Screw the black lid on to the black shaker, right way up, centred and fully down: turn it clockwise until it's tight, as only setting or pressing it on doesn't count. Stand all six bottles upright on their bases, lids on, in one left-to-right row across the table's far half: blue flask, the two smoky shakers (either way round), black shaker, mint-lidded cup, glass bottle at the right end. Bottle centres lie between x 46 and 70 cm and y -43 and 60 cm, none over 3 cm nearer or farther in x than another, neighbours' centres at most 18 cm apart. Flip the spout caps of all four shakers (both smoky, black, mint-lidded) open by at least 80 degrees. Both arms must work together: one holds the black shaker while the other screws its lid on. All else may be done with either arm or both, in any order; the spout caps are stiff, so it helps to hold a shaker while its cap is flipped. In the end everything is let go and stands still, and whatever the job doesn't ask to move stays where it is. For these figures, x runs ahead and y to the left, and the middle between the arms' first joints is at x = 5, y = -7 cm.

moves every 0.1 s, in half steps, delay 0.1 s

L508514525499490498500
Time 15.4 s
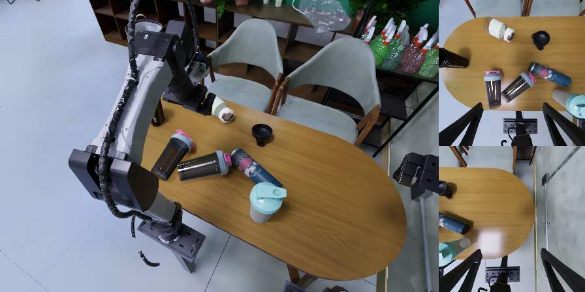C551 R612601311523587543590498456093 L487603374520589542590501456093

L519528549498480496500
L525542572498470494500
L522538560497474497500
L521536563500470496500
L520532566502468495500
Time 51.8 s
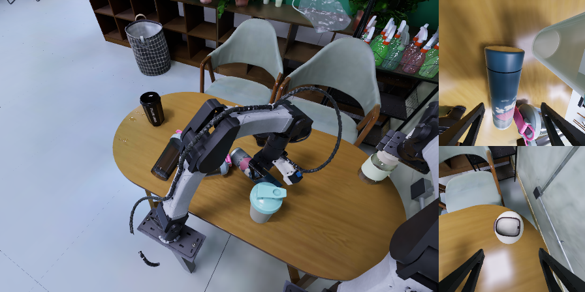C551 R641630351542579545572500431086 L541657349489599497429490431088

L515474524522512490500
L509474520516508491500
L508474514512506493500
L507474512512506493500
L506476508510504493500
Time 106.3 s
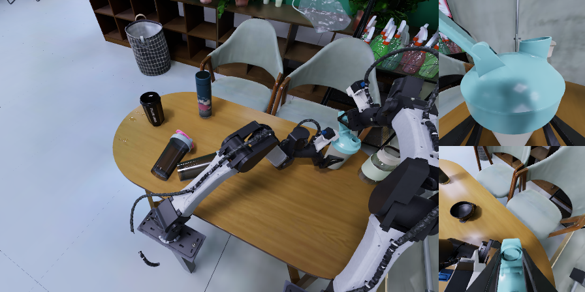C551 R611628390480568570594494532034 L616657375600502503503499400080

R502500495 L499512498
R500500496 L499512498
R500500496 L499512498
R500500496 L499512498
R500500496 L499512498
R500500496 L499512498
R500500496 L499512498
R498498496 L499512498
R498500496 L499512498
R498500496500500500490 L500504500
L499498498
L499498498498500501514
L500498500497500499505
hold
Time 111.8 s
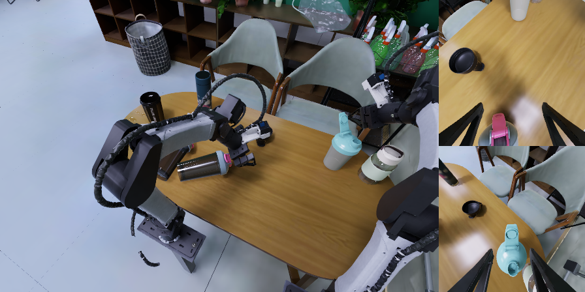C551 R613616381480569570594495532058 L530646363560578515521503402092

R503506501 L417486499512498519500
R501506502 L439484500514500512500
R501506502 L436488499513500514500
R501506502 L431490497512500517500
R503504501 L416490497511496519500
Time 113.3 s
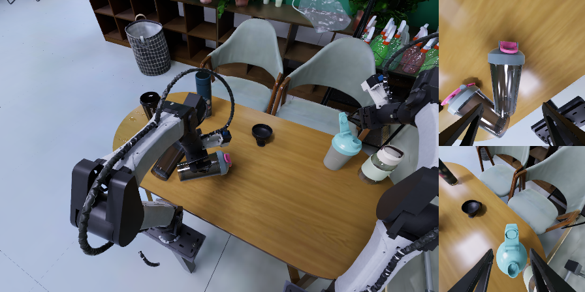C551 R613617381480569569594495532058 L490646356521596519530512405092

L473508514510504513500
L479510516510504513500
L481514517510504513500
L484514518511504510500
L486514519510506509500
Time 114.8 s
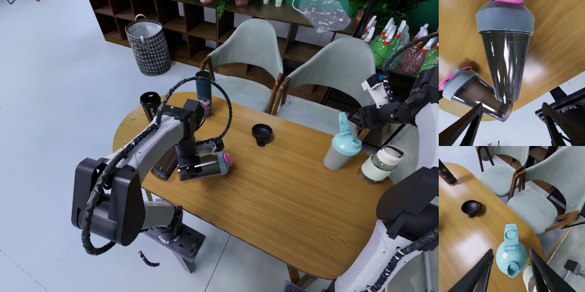C551 R613617381480569569595495532058 L481651355503598518527517405092

L506498519509502496500
L506496513507502497500
L505496507
hold
hold
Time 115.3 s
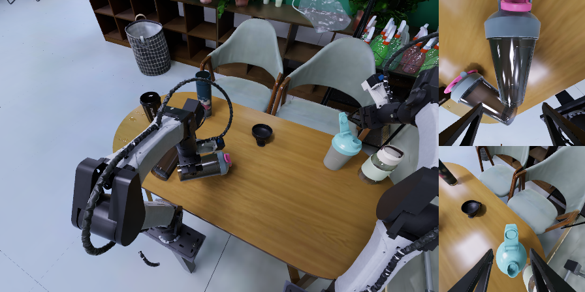C551 R613617381480569569595495532058 L481651358504597522525521405092

hold
hold
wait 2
L502530504498502496500
L503560512498502494500
L503570516499504492500
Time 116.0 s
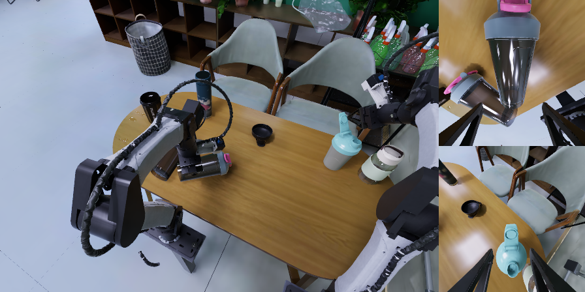C551 R613617381480569569595495532058 L482653357505597522525520405092

L505566526501502493500
L508558534506502493500
L510548533507502495500
L506540530507502495500
L505526526506500498500
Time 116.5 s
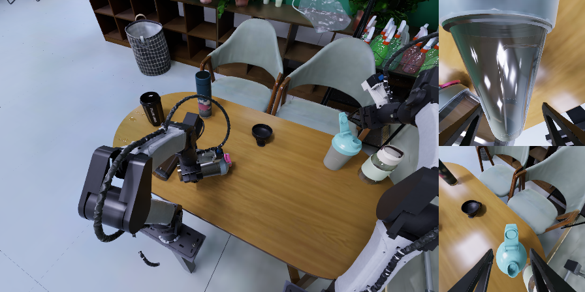C551 R613617381480569569595495532058 L482666358507598520524518405092

L504520520
L502516514
L502514510
L501510506
L500508504
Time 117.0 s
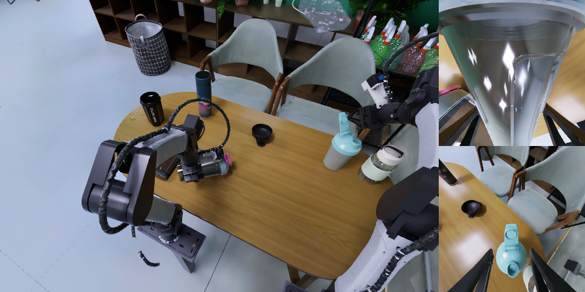C551 R613617381480569569595495532058 L482669361508597522524520405092

L499506503500500500460
L498508501498500501460
L498506501498500501474
L498506501498500501474
L498506501498500501474
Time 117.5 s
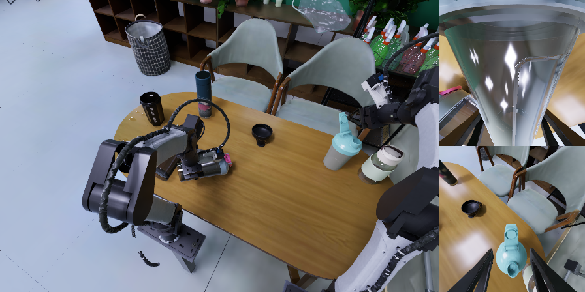C551 R613617381480569569595495532058 L482669361509597523524520405076

L498490501
L498474501
L498446501
L500416504
L501424508
L500446504
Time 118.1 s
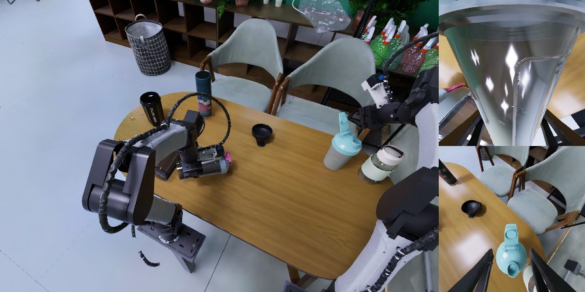C551 R613617381480569569595495532058 L482664362508597521523518405076

L498472494
L498480494
L498480501
L501478506506498498490
L501478508506498498490
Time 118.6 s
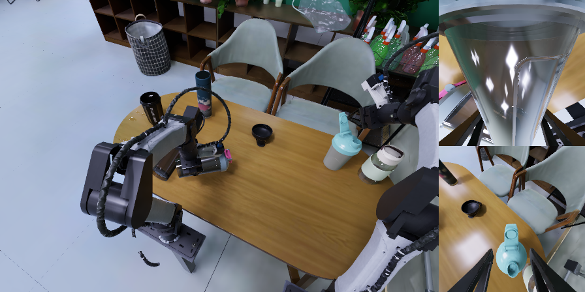C551 R613617381480569569595495532058 L482661361508598520523517404076

L501482508506498498490
L501490506
hold
hold
hold
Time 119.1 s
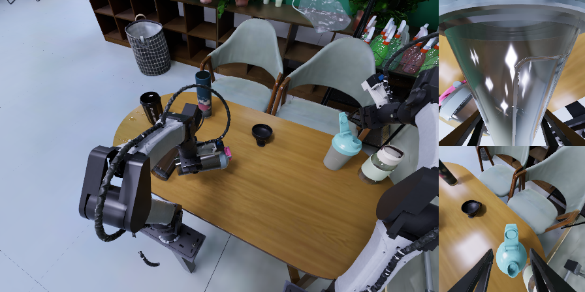C551 R613617381480569569595495532058 L482658361508597522524519405076

hold
L511484504510490493490
L518470507520478487490
L544458516533470479490
L563458521536468473490
L578472525532470473490
L578484529528470473490
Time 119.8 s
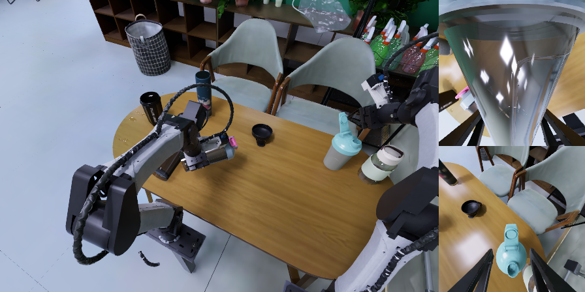C551 R613617381480569569595495532058 L489650363515591538535531412076

L573488534526472474490
L575490537528474473490
L580490539527476471490
L588490543527478471490
L562494538521480478490
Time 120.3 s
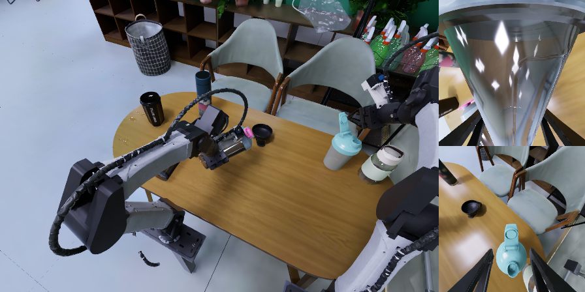C551 R613617381480569569595495532058 L505647366525583550548535419076

L565494539523478477490
L571492539526478474490
L587494539527480471490
L567494534522482475490
L566490537525480472490
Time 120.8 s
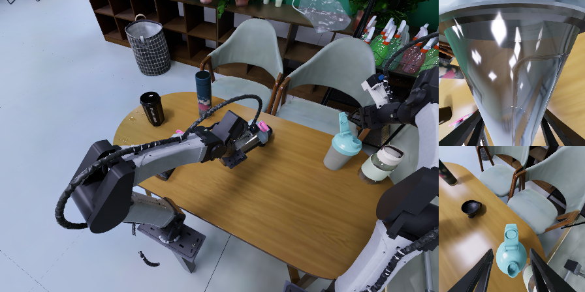C551 R613617381480569569595495532058 L519647369532574559556535425076

L573486538528478468490
L589488535529480466490
L595490538530478463490
L594484540530476459490
L587478539532474458490
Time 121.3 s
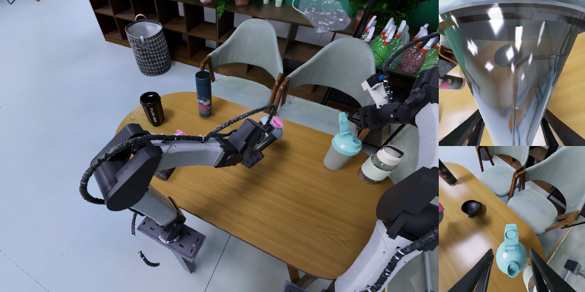C551 R613617381480569569595495532058 L532648372536565567564534432076

L589472540535474454490
L593466538536472452490
L583462536534474453490
L587458534536472447490
L587456534539470444490
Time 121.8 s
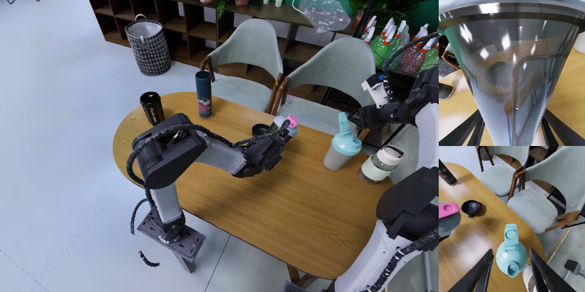C551 R613617381480569569595495532058 L550652376539548578576531443076

L567460530531474452490
R472492506494506501492 L556464524530474452490
R445484513487512501492 L544464522530472452490
R431478517486516502500 L545470520530472452490
R415482515484518503500 L540484511529472455490
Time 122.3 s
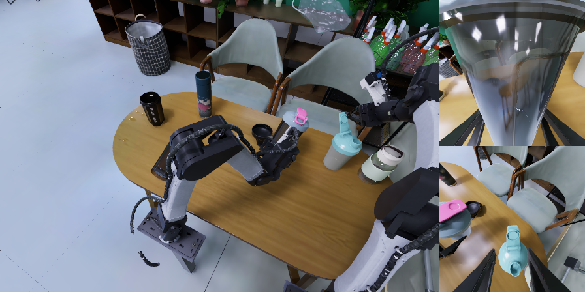C551 R610614382482571569595495530051 L563652380538528588586522455076

R419498509478522505500 L527486508527472456490
R431506501476526506500 L521484508525472457490
R432504499479528502500 L511486504523474457490
R428518500479530502500 L503488503522476460490
R431530497477528503500 L496492500519478463490
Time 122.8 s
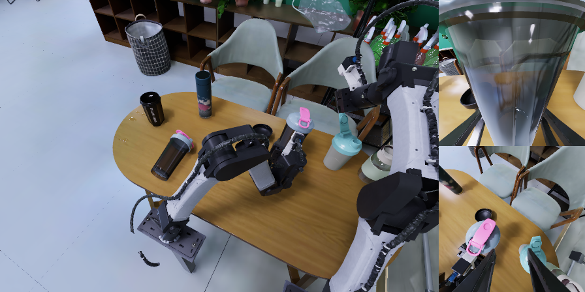C551 R592608385488575565598497521051 L571655381532511594594512467076

R430528493482530503500 L492506497514482472490
R431524493486532502500 L489516496511486480490
R438522492489532500500 L489522494509490485490
R447522494496532500500 L490526491506492489490
R464522498499532498500 L492524491505494491490
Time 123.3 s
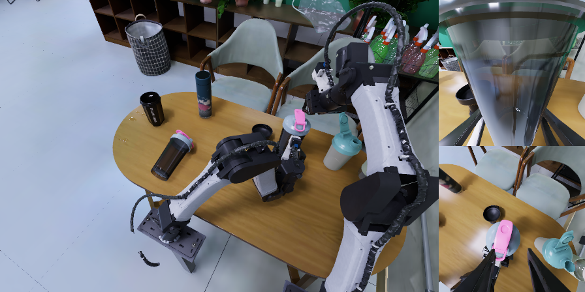C551 R575614384495582557600501508051 L571658382527503596596503473076

R479520502503530497500 L493520490505494491490
R488512512507528497500 L493518490505494491490
R488510512507522497500 L492518491504494494490
R492500512507518497500 L492514491505496496490
R497492508508512499500 L490514487503496497490
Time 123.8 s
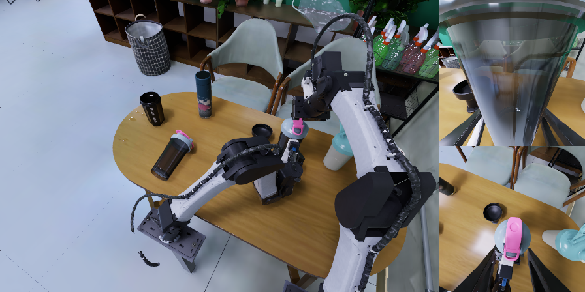C551 R569620384503584554600500495051 L571661382526501597597501474076

R503490507508508499500 L490518482
R502490506507504497500 L489522479
R502492504506504498500 L488526477
R503492503506504498500 L485530476
R501492502 L485530480
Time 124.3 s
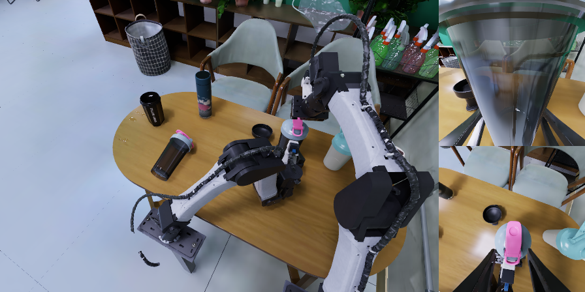C551 R569619384505583555600500491051 L571661381525500597597499475076

R499494503 L486530482
R497496503 L485530485
L485530485
L485530485
L485530485
